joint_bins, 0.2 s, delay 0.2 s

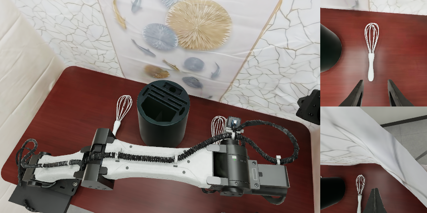R joints -15 68 72 -53 -22 -3, 317 -334 269, 68 20 -71, 2 -97 -25, 0. L joints -80 144 148 -82 -32 -78, 176 -185 144, 56 -8 -83, -1 -100 9, 39. Camera -28 -64 717, 46 13 -88, 27 -96 0

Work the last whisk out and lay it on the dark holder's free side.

128 128 128 128 128 128 0 128 130 132 126 128 128 106
